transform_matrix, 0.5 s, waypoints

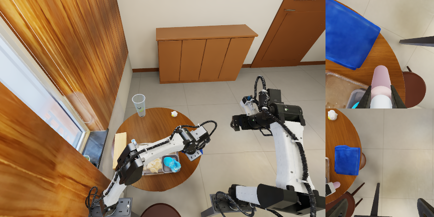R 272 -351 311, 46 2 -89, 3 -100 -1, 94. L 219 -129 116, 12 -26 -96, -90 -43 1, 23. Camera -100 26 871, 66 0 -75, -3 -100 -3
right matrix: 0.889 0.026 0.456 0.272 0.018 -1.000 0.022 -0.351 0.457 -0.012 -0.890 0.311; gripper: 0.094
left matrix: 0.417 -0.901 0.115 0.219 -0.864 -0.433 -0.258 -0.129 0.282 0.008 -0.959 0.116; gripper: 0.023

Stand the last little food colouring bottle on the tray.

right matrix: 0.889 0.026 0.457 0.272 0.018 -1.000 0.022 -0.351 0.457 -0.012 -0.889 0.311
left matrix: 0.593 -0.761 0.263 0.224 -0.688 -0.649 -0.324 -0.050 0.417 0.011 -0.909 0.165; gripper: 0.017
